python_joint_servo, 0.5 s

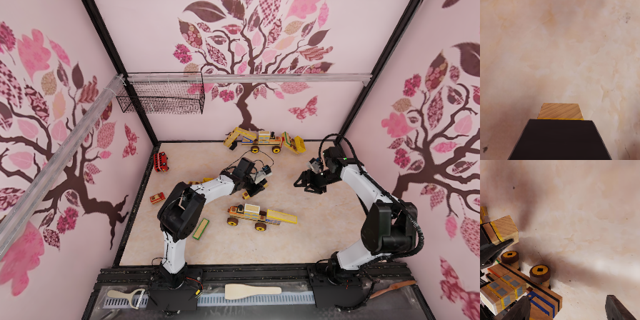R joints 0 91 71 -57 -32 13, 322 -220 148, 19 53 -83, -12 -82 -55, 58. L joints -37 112 75 -12 18 22, 366 -44 93, 31 -61 -73, -91 -41 -3, 31. Camera -123 63 887, 63 -1 -77, -2 -100 0
right.servo_j([-0.006, 1.593, 1.231, -0.993, -0.558, 0.226])
right.gripper.move(0.058)
left.servo_j([-0.651, 1.952, 1.313, -0.217, 0.307, 0.377])
left.gripper.move(0.031)

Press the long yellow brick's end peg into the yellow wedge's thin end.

right.servo_j([0.055, 1.843, 1.437, -0.987, -0.871, 0.571])
right.gripper.move(0.060)
left.servo_j([-0.591, 1.838, 1.093, 0.287, 0.474, 0.514])
left.gripper.move(0.017)
